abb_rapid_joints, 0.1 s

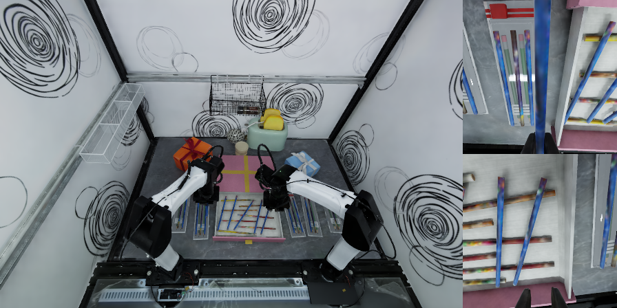R joints 43 99 78 -72 -1 49, 221 -103 109, -4 -4 -100, -12 -99 4, 20. L joints -29 93 73 -73 0 -28, 244 181 120, -3 2 -100, 1 -100 -2, 6. Camera -117 97 884, 64 -2 -77, -1 -100 2
T_ROB_R: MoveAbsJ [43.1,99.2,77.9,-72.2,-0.7,49.0], vmax, fine, tool0;
T_ROB_R: g_MoveTo 19.6;
T_ROB_L: MoveAbsJ [-29.2,92.8,72.8,-73.1,-0.5,-27.8], vmax, fine, tool0;
T_ROB_L: g_MoveTo 5.9;

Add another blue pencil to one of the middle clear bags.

T_ROB_R: MoveAbsJ [47.3,98.0,70.0,-63.0,-1.0,68.4], vmax, fine, tool0;
T_ROB_R: g_MoveTo 20.6;
T_ROB_L: MoveAbsJ [-14.7,85.7,63.1,-68.6,-0.5,-11.8], vmax, fine, tool0;
T_ROB_L: g_MoveTo 0.0;
